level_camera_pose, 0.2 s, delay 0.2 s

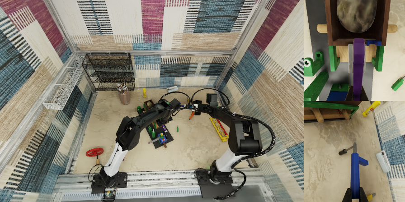R 256 751 549, -65 55 53, 10 -62 78, 11. L 64 784 436, -8 98 19, 90 -1 43, 7. Camera 889, 0 78 63, 100 0 0
R564688387435555553510438578011 L516696359492598519590499543007

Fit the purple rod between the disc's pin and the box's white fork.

R552690388416536540494420560000 L516696359492598519590499543000
